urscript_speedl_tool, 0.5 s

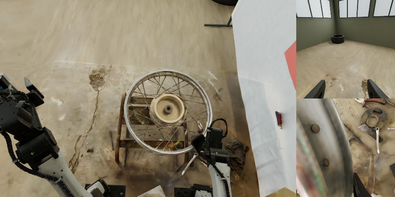R 243 905 248, -11 88 46, 58 43 -69, 29. L -424 484 319, -54 1 84, 84 1 54, 65. Camera 1316, 0 87 49, 100 0 0

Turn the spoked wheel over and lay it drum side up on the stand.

speedl(in_tool([-0.003, -0.015, -0.023, -0.25, -0.11, -0.01]), a=5) # right
rq_move(255) # right
speedl(in_tool([0.000, 0.000, 0.000, 0.00, 0.00, 0.00]), a=5) # left
rq_move(76) # left
